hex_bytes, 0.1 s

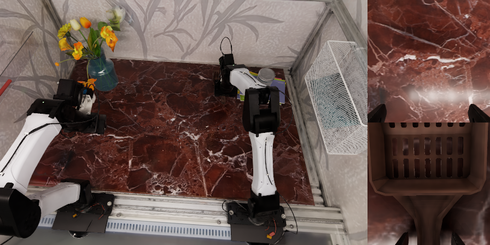R 204 842 690, 3 94 35, 100 -1 -6, 46. L -314 698 416, 3 93 37, 100 -1 -6, 90. Camera 860, 2 85 53, 100 -2 0

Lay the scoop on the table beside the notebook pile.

8248017A38008008006668008008008008008000D9
